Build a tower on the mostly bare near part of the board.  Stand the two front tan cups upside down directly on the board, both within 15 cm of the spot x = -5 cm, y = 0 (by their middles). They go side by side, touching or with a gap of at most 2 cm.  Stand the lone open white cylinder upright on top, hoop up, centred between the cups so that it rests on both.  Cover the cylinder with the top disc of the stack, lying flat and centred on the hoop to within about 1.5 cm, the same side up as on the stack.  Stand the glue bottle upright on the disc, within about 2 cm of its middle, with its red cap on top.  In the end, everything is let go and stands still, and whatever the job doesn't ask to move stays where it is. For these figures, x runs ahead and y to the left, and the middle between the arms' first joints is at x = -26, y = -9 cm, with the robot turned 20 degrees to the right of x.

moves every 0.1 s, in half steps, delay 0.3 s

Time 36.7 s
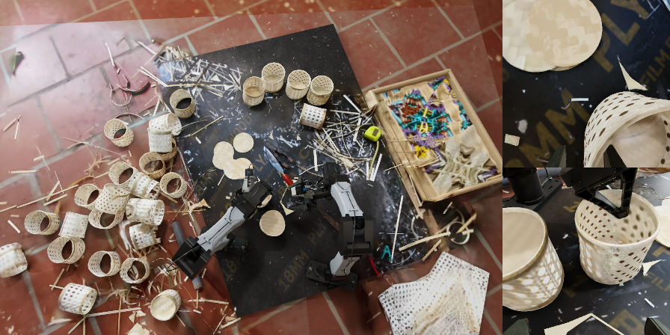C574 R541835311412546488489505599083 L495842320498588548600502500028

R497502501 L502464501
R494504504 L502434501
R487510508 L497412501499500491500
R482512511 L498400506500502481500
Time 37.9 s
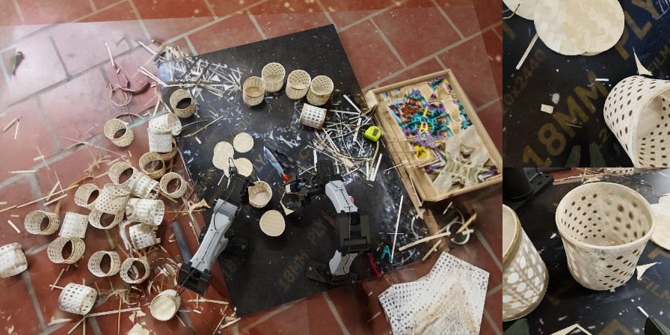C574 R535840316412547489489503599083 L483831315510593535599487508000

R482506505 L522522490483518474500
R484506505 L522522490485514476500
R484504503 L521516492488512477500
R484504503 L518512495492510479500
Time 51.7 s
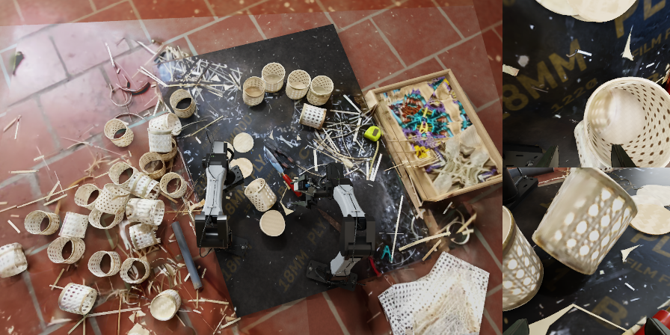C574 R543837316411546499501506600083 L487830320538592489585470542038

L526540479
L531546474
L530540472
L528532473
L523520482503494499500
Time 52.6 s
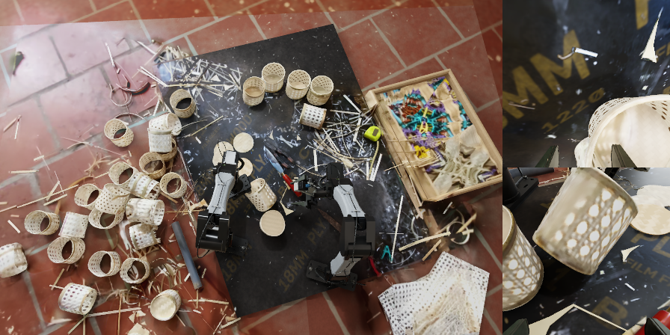C574 R543837316411546499501505600083 L495845314537592487587472541038

L502492501503498499495
L502492501503498499495
L502492501504498499495
L502476507509500499495
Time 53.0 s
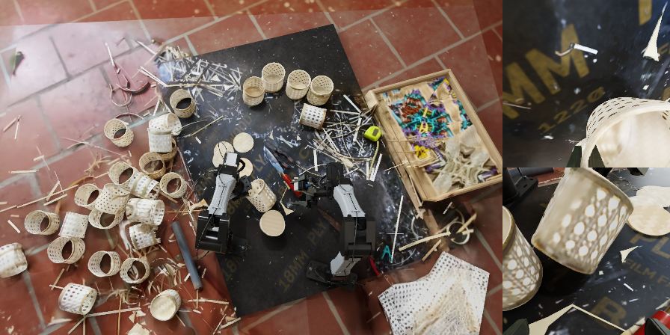C574 R543837317411546499501505600083 L495845314537592487586471542006

L503460516511500497495
L500460519522504505495
L498462525531510514495
L494464525539514521495
L486468529543514529495
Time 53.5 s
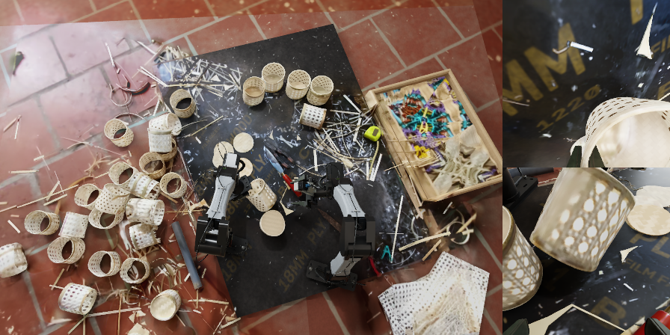C574 R543837317411546499501505600083 L496842314538592491586469541006

L487476527544512531495
L489484522543512535495
L491494514541510536495
L492500510540508538495
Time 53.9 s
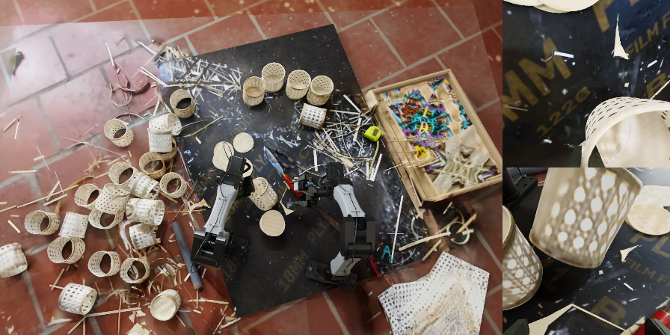C574 R543837317411546499501505600083 L497837317530595509592469525006

L492500512541506536495
L491496514543504537495
L490494518545504538495
L491492520546504538495
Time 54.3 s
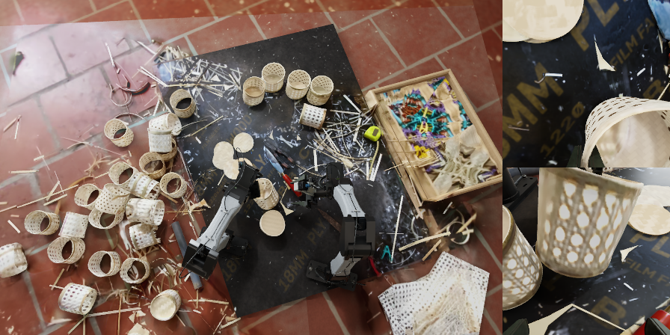C574 R543837317411546499501505600083 L500837318519594527597478508006

L487498521542500533495
L483502520537498529495
L479510518527494521495
L479518518518494516495
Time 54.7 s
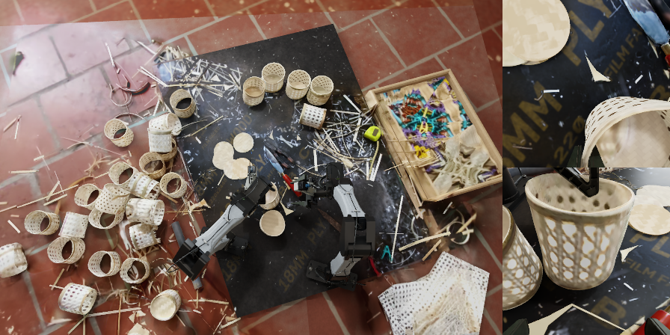C574 R543837317411546499501505600083 L502837319510589545600491496006

L480516515513492513495
L484516511507494511495
L486510510506496508523
L486506510506496508523
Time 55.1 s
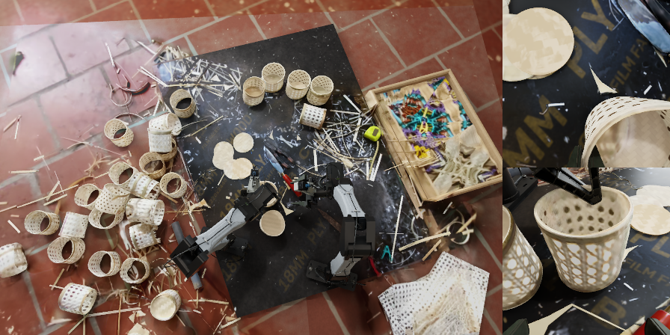C574 R543837317411546499501505600083 L501840321505584553600498495006

L485506508503496509515
L485504508503496509500
L485502508503496509500
L485502508503496509500
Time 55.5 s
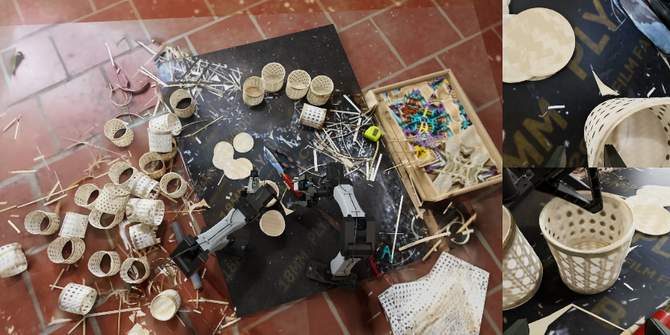C574 R543837317411546499501505600083 L501840321505584554600497495028

R498502499 L487472506504496508500
R496502501 L492442504503498505500
R496504501 L501434509
R488506498 L502420513502502486500
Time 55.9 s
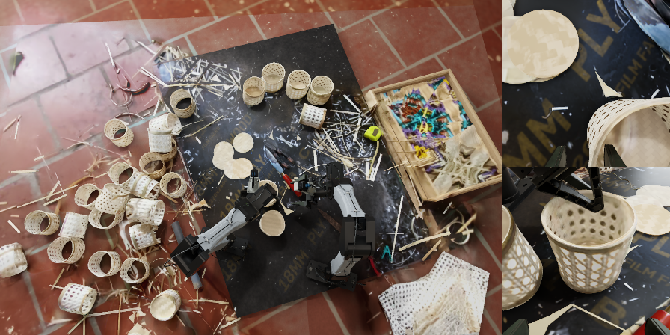C574 R543837317411546499501505600083 L499841321501584554600501497028

R484510499 L484424503493504483500
R474516496 L470440495481512473500
R468522489 L470458488474520464500
R471522480490500499500 L490474486478524470500
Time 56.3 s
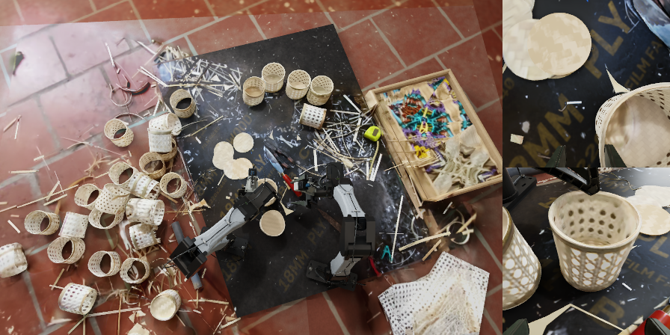C574 R543837318411546500502503600083 L495833320498586551600503499028

R471524478488500498500 L513488487478532465472
R468526481490500499500 L516496489474532462472
R473522481492500499500 L518492491481526469493
R478520478487500500500 L528492497487526468500
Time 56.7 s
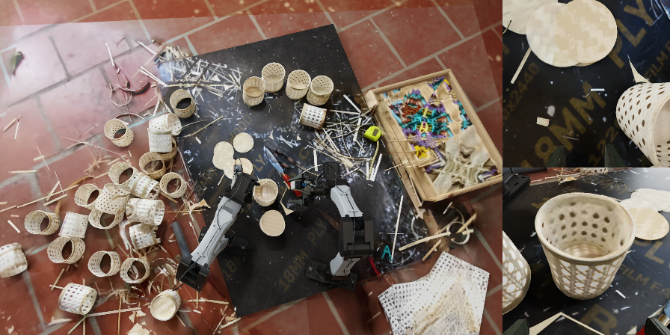C574 R540839319411546501502501600083 L487832318509592539600491499008

R483518480490500499500 L531492502489524469500
R483518482492500499500 L527498502488520473500
R483518480492498499500 L525496502489518475500
R486518479492498499500 L522492503493514477500
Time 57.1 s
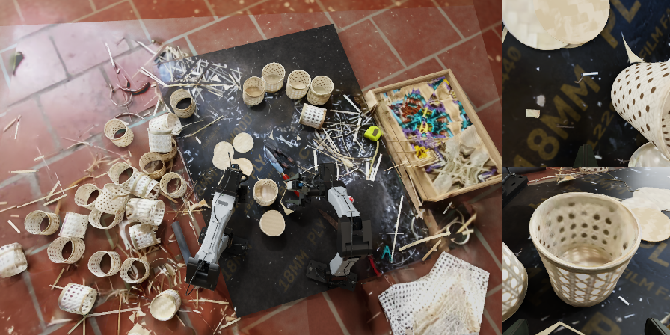C574 R537840319411546502503502600083 L487836317522594525598479495000

R485516480492498499500 L520492504494512479500
R485518480492498499500 L520494504492512479500
R485518480492498499500 L518496504492512479500
R488518479494498498500 L517490506495510482500
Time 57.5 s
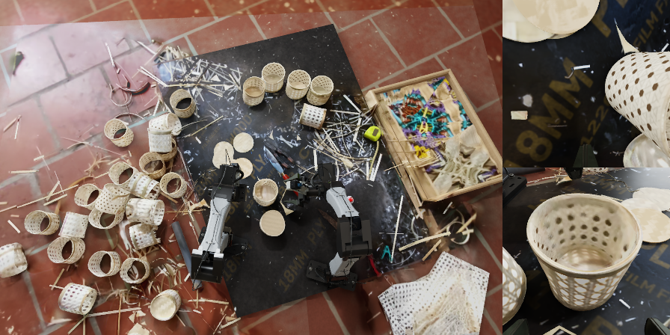C574 R536840319411546501503502600083 L488839316530594517595471492000

R490518480494498498500 L517482506501508485500
R490518480492498498500 L517480506504504489500
R489516482494498500500 L515478507504502489500
R492512485 L512478508504502489500
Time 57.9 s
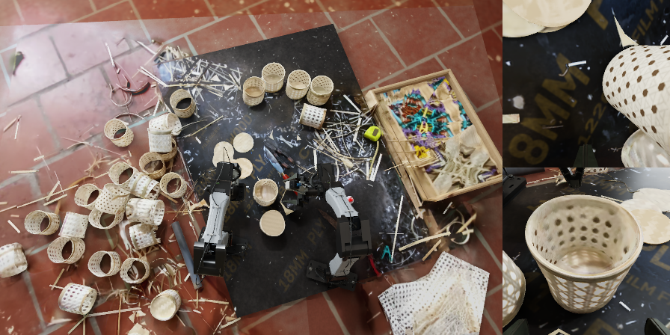C574 R535840319411546501503503600083 L489841316534593511594466491000

R497508491 L512480508504502489500
R499504496 L511480510505502491500
L508484509504502495500
L504490506
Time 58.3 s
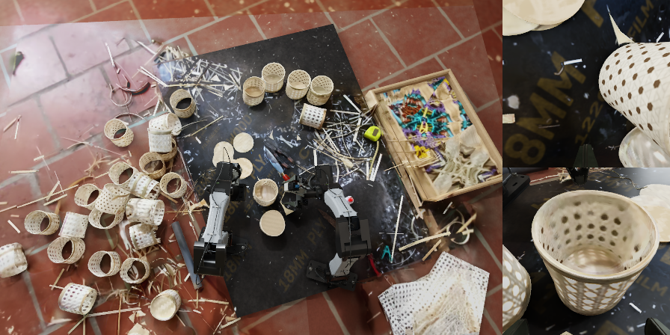C574 R534842317411546500502505600083 L489840316537592510593464490000

L501496503
hold
hold
hold
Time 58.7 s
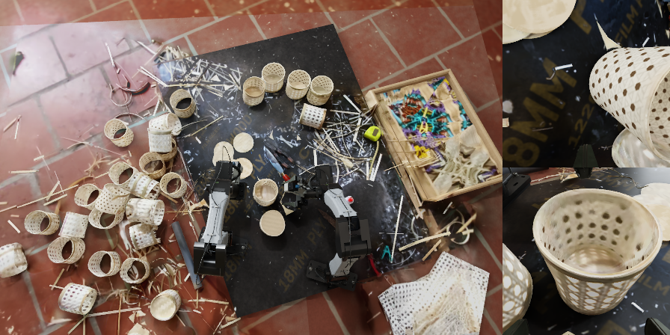C574 R534842317411546500502505600083 L491839317539591511592462489000

R488506505 L521514507
R475512511 L541530516
R467526510 L539556510
R465538510492502498500 L521584492491494503500
R467532506490504497500 L516574476485492506500
R470522501489504496500 L521550473487494506500
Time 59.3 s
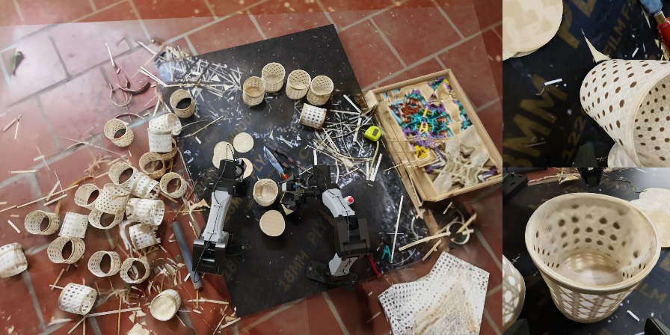C574 R531843319411545500501501600083 L496840322542590516591461484000

R479512500490504497500 L521528482492494506500
R487508502493504496500 L516526484494492506500
R491508503495504496500 L511526485492494506500
R488508505497504497500 L517526480491496503500
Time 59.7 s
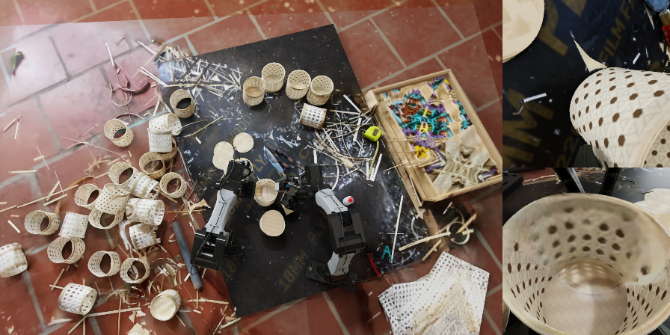C574 R525846319411545499500503600083 L501846321542590514591460485000

R486508504 L524524478491498501500
R484508503 L528522478490500499500
R485486499 L537514476490502486500
R485464499 L543506476490506474500
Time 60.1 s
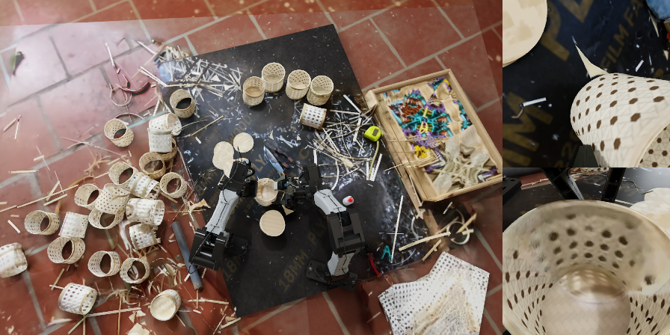C574 R524846319411545499502506600083 L500847322536592517593466489000

R487440502502500494500 L545490479490508461500
R487414508 L547474484490510448500
R481394513507496504500 L544460487489510442500
R477380518514492509500 L542450493495512439500
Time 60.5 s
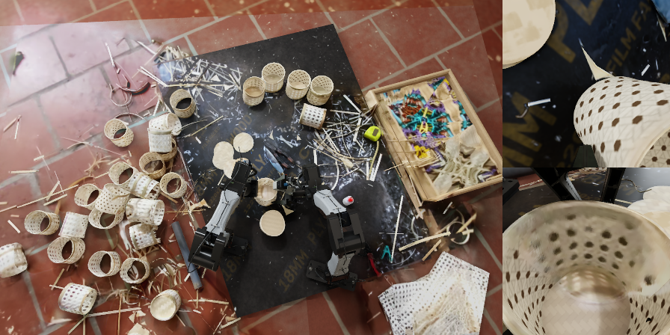C574 R525846319412548500505509599083 L501847322537591517593464492000

R475372517515492511500 L544442495497512438500
R475370517517492512500 L546434496499514439500
R477396512479514514500 L540444494500514449500
R479424508439536514500 L530458491500514462500
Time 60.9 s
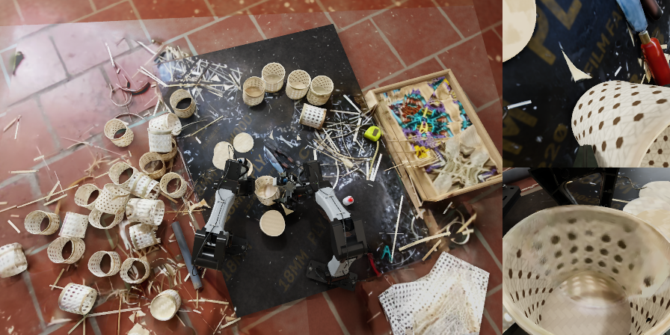C574 R525836320414552499507513599083 L503843323555582516583445495000

R480446502401554512500 L524472485499514472500
R484456505384564508500 L520476485499514477500
R487460508376570506500 L521476488500512479500
R491464510372574505500 L524476491502512480500
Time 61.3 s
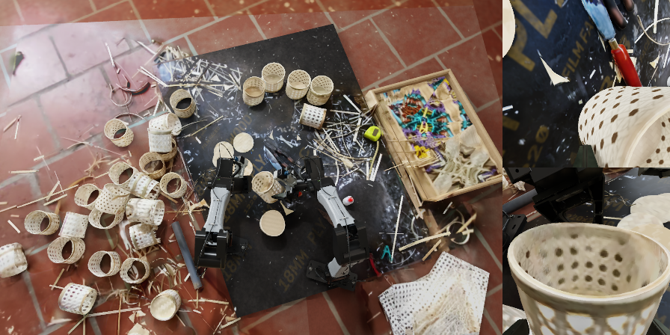C574 R524828320412548499519536591083 L503839324565575516576435495000

R494468511369574502500 L525478494502510482500
R496474513368576499500 L525478494502508482500
R498476514368576497500 L525478495502506482500
R498478512366576498500 L523478495499506483500
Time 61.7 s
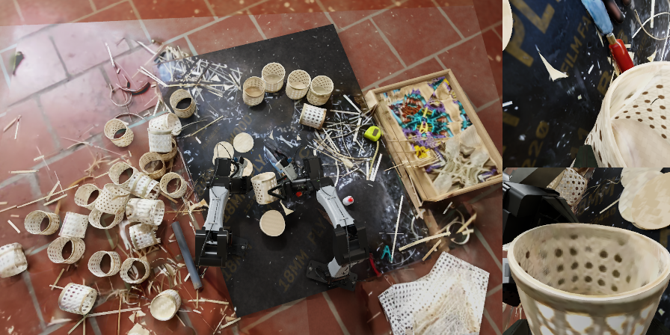C574 R522825319411545499541582539083 L503839323566573514575434493000

R498480512366576498500 L523480495499506483500
R499480510366576498500 L522480497501506484500
R499482510372572498500 L519476500501504484500
R497482510377568498500 L515474499502504486500
